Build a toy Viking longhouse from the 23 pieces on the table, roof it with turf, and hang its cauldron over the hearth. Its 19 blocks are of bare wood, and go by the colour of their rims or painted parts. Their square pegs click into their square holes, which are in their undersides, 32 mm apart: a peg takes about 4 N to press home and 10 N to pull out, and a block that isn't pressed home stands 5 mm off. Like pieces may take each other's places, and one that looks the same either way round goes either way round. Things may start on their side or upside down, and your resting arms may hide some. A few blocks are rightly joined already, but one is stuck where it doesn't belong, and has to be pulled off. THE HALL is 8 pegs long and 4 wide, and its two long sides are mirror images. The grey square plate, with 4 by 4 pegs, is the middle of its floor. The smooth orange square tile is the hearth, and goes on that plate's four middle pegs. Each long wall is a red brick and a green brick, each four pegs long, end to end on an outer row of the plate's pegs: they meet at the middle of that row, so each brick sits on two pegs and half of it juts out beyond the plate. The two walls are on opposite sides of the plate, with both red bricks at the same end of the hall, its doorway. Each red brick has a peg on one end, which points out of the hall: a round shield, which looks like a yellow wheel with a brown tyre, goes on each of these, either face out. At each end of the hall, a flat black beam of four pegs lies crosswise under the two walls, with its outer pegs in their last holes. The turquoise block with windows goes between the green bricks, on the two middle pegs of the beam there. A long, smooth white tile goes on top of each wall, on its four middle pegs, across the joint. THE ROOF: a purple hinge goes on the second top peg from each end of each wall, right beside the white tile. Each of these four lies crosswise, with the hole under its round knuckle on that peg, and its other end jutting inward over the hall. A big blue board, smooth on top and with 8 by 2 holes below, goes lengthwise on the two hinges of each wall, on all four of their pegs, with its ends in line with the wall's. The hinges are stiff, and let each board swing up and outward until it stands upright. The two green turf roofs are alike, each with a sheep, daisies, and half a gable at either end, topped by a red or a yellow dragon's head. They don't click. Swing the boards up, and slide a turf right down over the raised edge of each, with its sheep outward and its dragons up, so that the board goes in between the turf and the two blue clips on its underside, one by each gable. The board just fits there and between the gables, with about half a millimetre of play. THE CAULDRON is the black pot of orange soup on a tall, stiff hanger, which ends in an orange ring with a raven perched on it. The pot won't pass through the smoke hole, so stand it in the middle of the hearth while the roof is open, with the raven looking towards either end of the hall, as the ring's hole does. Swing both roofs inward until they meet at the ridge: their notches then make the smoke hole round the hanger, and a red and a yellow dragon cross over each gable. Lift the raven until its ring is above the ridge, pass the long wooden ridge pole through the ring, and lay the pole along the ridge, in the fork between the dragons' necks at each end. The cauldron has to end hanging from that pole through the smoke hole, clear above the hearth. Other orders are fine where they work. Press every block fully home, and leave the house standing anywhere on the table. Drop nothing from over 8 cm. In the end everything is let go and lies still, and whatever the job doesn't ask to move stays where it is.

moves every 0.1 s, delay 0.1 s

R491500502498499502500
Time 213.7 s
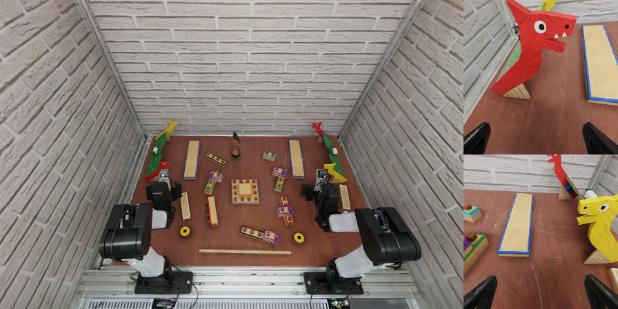C551 R596705380515537592599490488093 L425709380473543586596520521093

R482499505495498504500
R461494506490496508500
R444484507487495511500
R434475496482496512500
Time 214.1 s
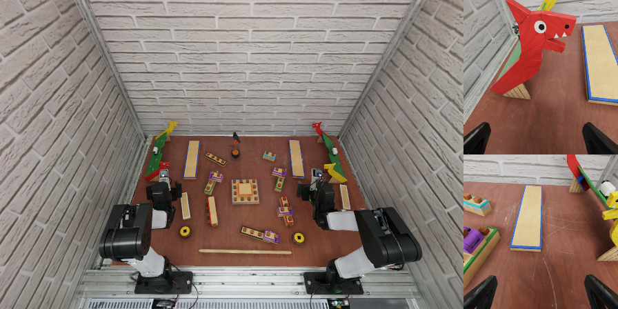C551 R588706381508544589600494494093 L425709380473543586596520521093

R434476483477498511500
R438485474473500507500
R442492472472502503500
R441503479473503499500
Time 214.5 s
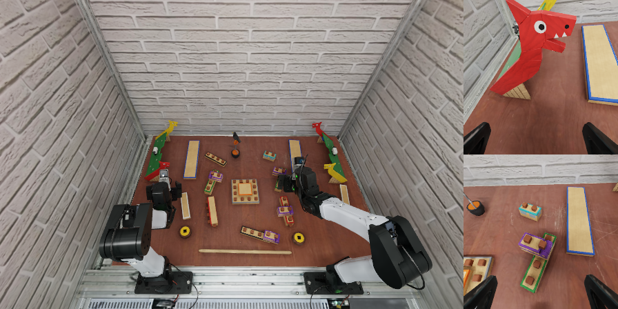C551 R562693380492557582600507505093 L425709380473543586596520521093

R439511488474504496500
R436519491477505494500
R436519489480505492500
R442519486485505492500
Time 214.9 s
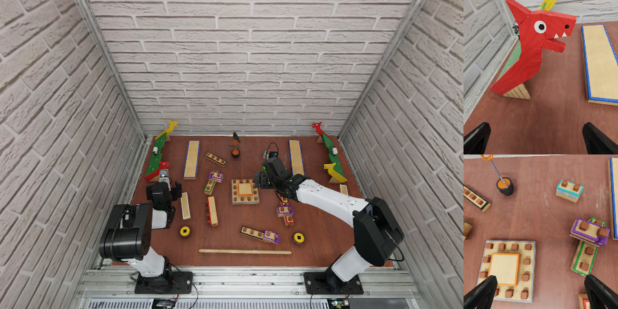C551 R536694378490574566599508507093 L425709380473543586596520521093

R449519485488505492500
R470522489492505492500
R485524494495505493500
R500520499498505494500
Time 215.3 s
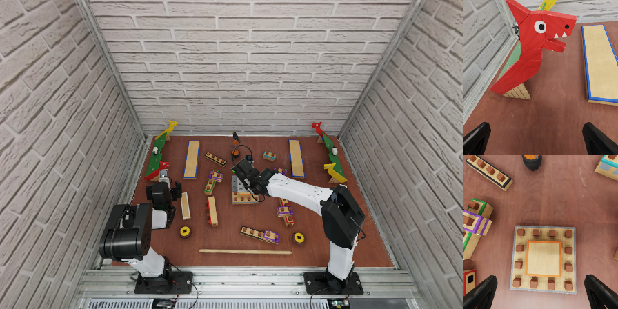C551 R517701375492582556600505507093 L425709380473543586596520521093

R504514504500505495500
R503506506502504497500
R502503506502503497500
R501501506503502498500
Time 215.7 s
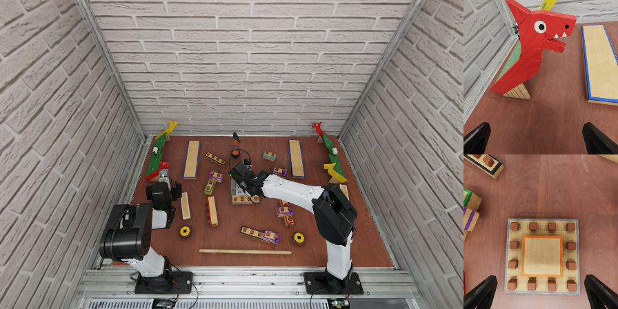C551 R517706374496584553600502504093 L425709380473543586596520521093

R501500506503502498500
R501499506503502498500
R502499505503502498500
R502500505503502497500
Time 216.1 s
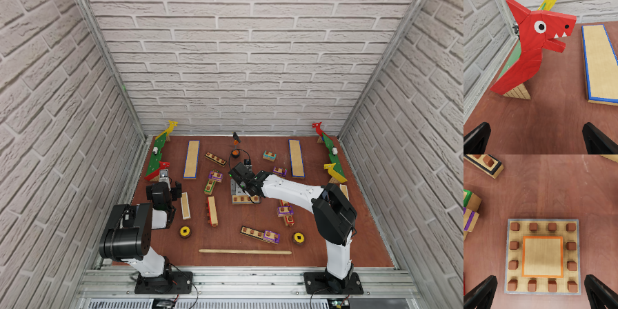C551 R517706374496584554600502504093 L425709380473543586596520521093

R502500505503502498500
R502500505502502497500
R502500505502502498500
R502500505502502497500
R502500505502502497500
R502500505502502498500
R502499505502502498500
R502499505502502498500
R502499505502502498500
R502499505502502498500
R502499505502502498500
R502498504502502498500
R502498503502501498500
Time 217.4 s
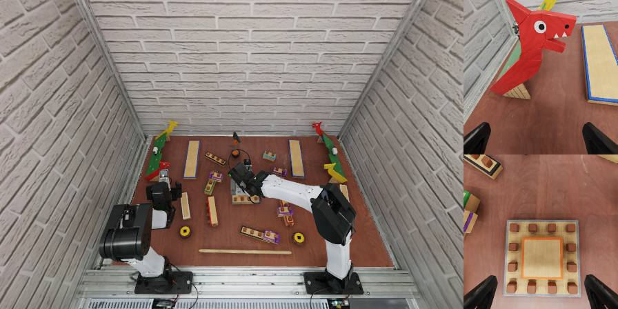C551 R517707375497584554600501503093 L425709380473543586596520521093

R502498502
hold
hold
hold
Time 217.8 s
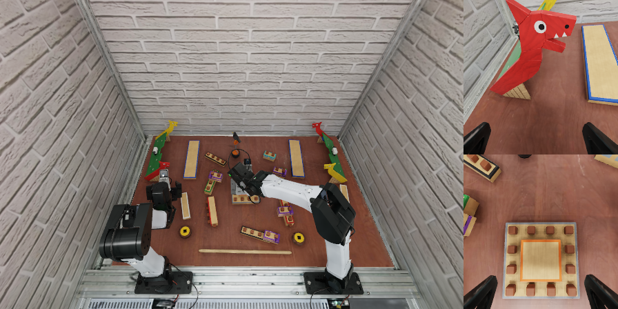C551 R517706375498583555600500502093 L425709380473543586596520521093

R500505502
R500510504
R499518507
R499521509
R499521508
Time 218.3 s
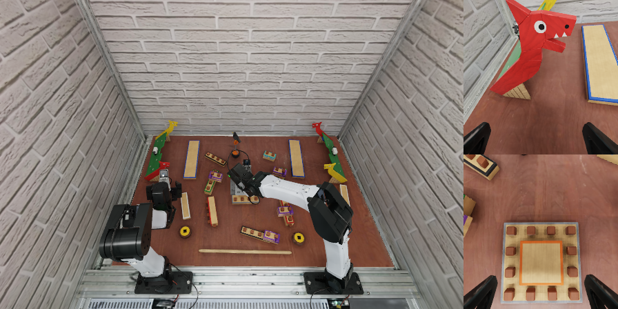C551 R517709376499583555600500502093 L425709380473543586596520521093

R500517507
R502516505
R503516503
R503517501
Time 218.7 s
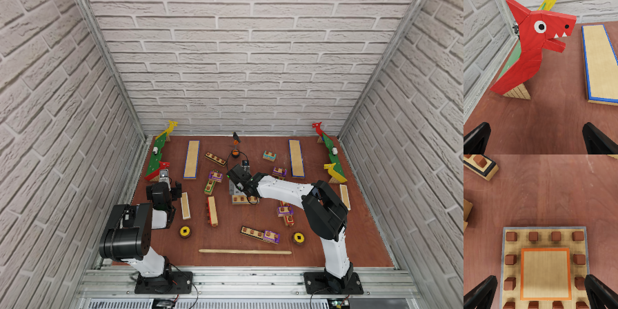C551 R515713378498583556600501502093 L425709380473543586596520521093

R504518501
R504517500
R504516500
R504515500
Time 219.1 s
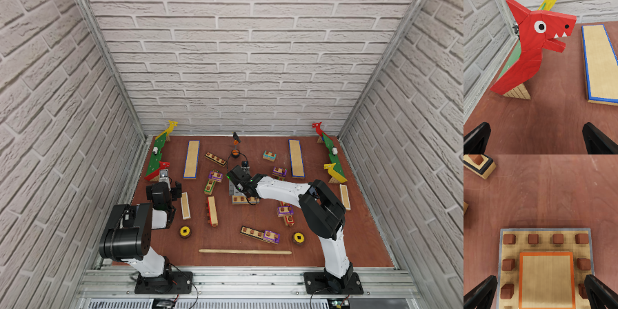C551 R515716379498582557600501502093 L425709380473543586596520521093

R504513499
R504511498
R505510497
R505510497
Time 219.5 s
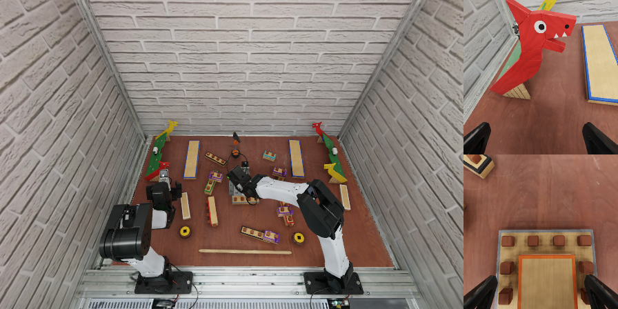C551 R515717380498582557600501502093 L425709380473543586596520521093

R505510497
R505509497
R505509497
R505509497
R505509497
R504509497
R504508497
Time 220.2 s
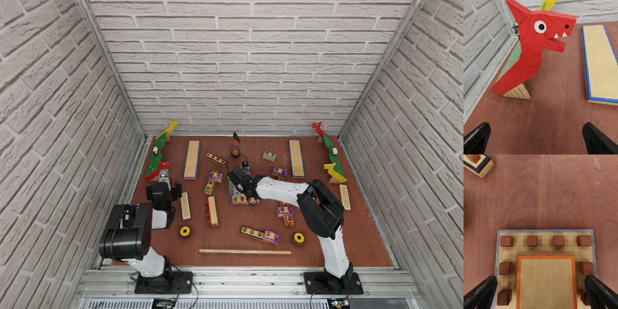C551 R516717380498582557600500502093 L425709380473543586596520521093

R501505497
R500504498
R500503498
R500503498
R500504498
R500503498
R500504498
R500504498
R500504498
R500504497
R500504497
R500503498
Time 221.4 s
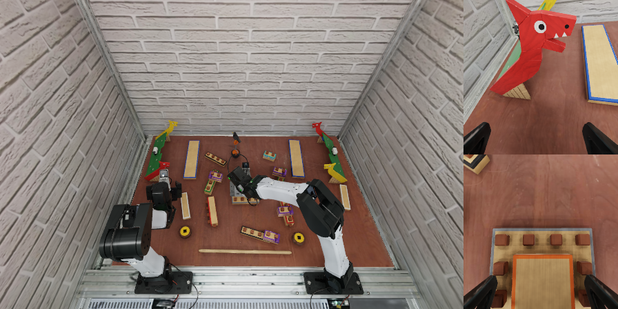C551 R516718380499583556600500502093 L425709380473543586596520521093

R500502498
R499502498
R499502498499500500460
R499502498499500500460
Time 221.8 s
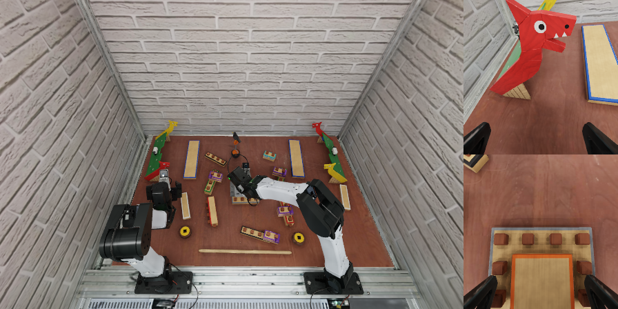C551 R517719380499583556600499502084 L425709380473543586596520521093

R499502498499500500460
R499502498499500500460
R499502498499500500460
R499502499499500500460
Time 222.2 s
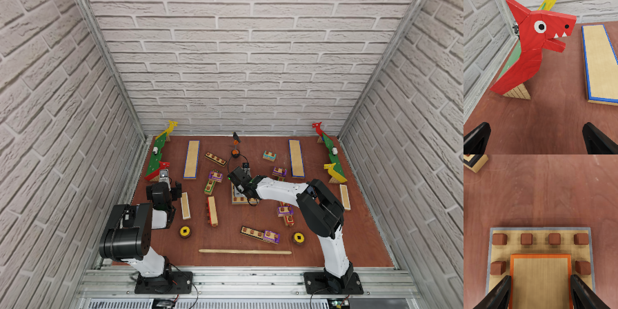C551 R517719380499583556600499502062 L425709380473543586596520521093

R500502499
R500502499
R500502499
R499502499
R499502499
R499502499
R500502499
R500502499
R500502499
R499502499
R499502499
R500502499
hold
R500502499
R500502499
R500502499
R500502499
R499502499
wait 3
R500498499
R500494499
R500482499
R501470499
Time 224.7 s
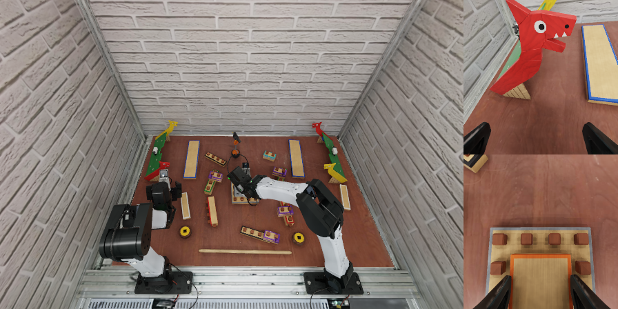C551 R516719380500583556600499502062 L425709380473543586596520521093

R502461490
R502454482
R507461466504502502490
R508468451506503504490
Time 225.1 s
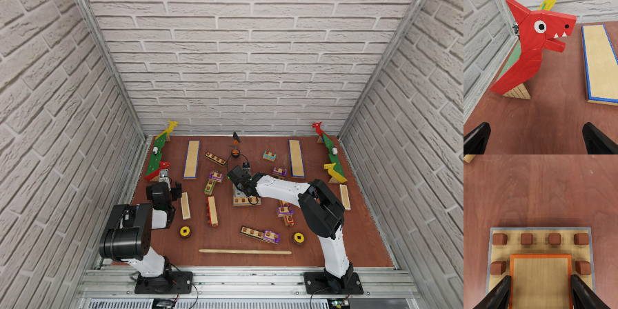C551 R518716376503586551600496502062 L425709380473543586596520521093

R510483454507503504490
R509493467508504504490
R505494491510505505490
R502493502509504504490
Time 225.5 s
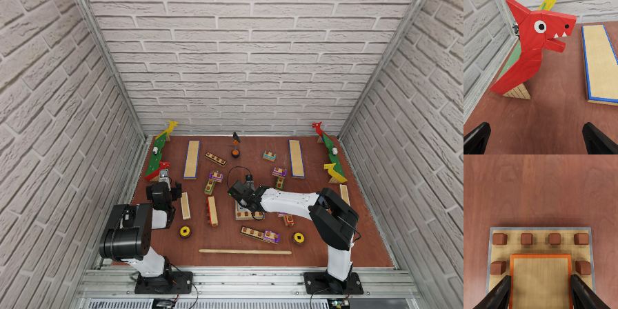C551 R520717360502587550600497502062 L425709380473543586596520521093

R503493503507503502490
R503493504506502501490
R503492504506501501490
R504492503505501500490
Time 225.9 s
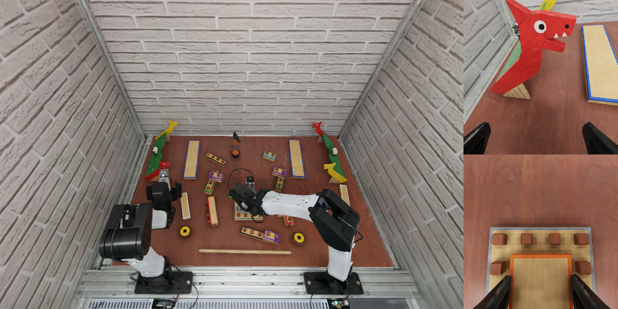C551 R520718360501585552600499500062 L425709380473543586596520521093

R504492503505501500490
R504491503505501500490
R504491503505501500490
R504491503505501500490
R504491503505501500490
R504491502505501500490
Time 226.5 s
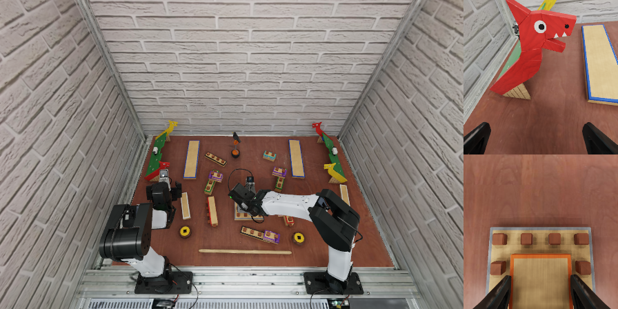C551 R520718360501585553600499499062 L425709380473543586596520521093

R504491502504501500490
R504491502503501500490
R504491502503501500490
R503494501503500500490
R502496501503500500490
R501499500
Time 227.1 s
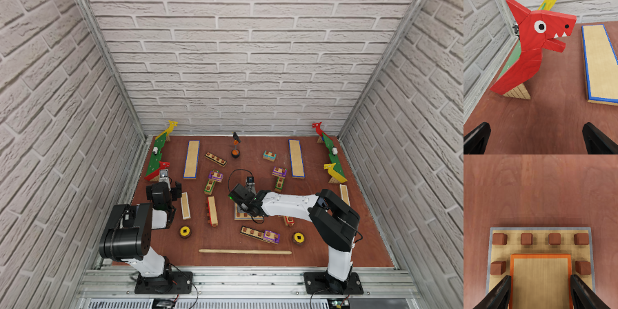C551 R520719360501584554600499499062 L425709380473543586596520521093

R500502499
hold
hold
R500501499501500500514
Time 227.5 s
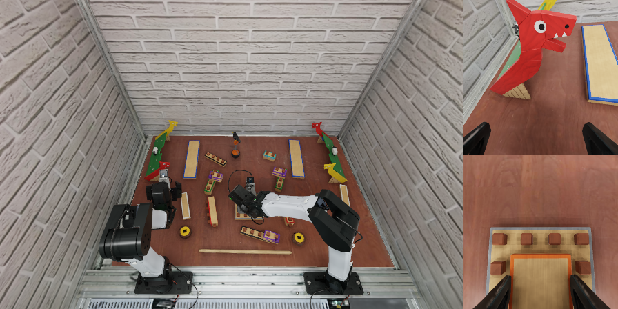C551 R520719360501583555600499499062 L425709380473543586596520521093

R500501499501500500514
R500501499501500500513
hold
R499496501
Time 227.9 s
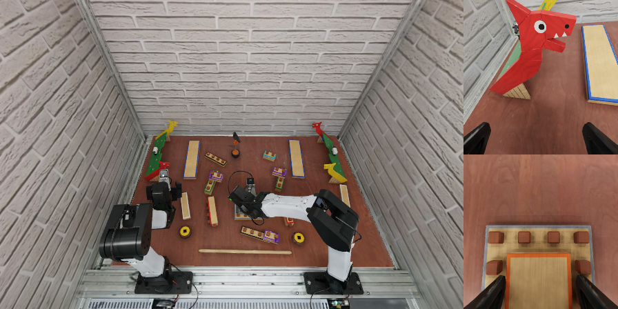C551 R521720360502584555600498499074 L425709380473543586596520521093

R498496501
R498496501
R499496501
R499496501
R499496501
R499492499
R499488498
R499476495501499500500
R499464491
R504446482502492495500
R508430474502486491500
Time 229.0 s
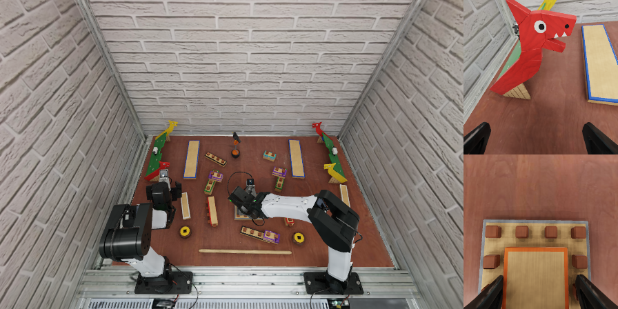C551 R522719358504585553600496500075 L425709380473543586596520521093

R521421464502474482500
R534420457502466473500
R550427452501459464482
R560432450501455459482
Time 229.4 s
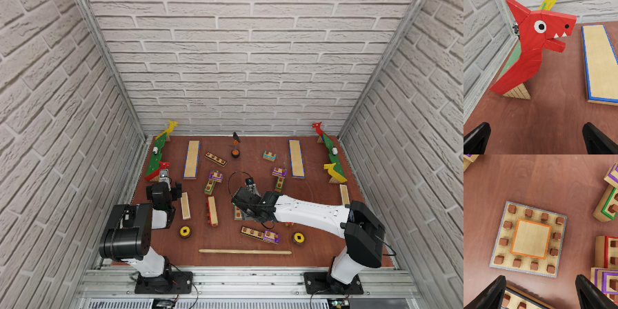C551 R525699346502584554595482524071 L425709380473543586596520521093

R566442454499456459490
R568450458497457460500
R551478472489470473500
R532501483481482484500
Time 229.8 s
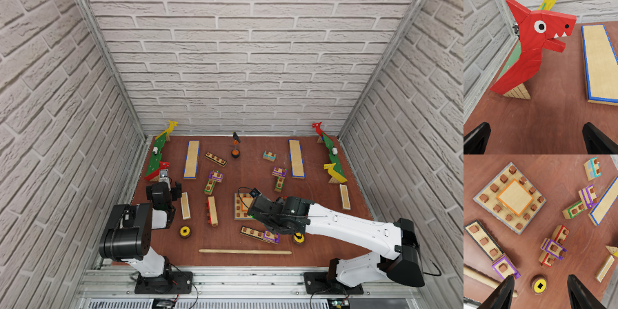C551 R541682333507583555567455559058 L425709380473543586596520521093

R500530502471501504500
R476546514464515520500
R458550529463522534500
R445544538466525544500
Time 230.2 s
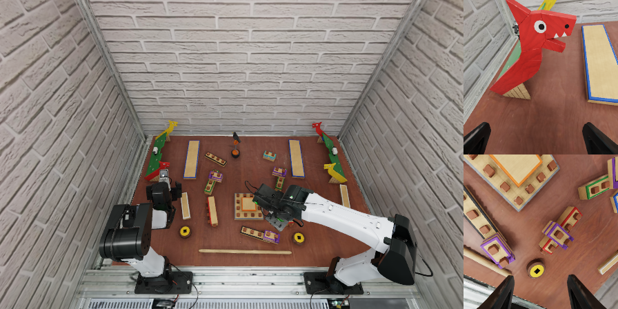C551 R545693335512595529569471567058 L425709380473543586596520521093

R439526551477520547500
R435512561488513547500
R432497571503501541500
R431487577514493536500
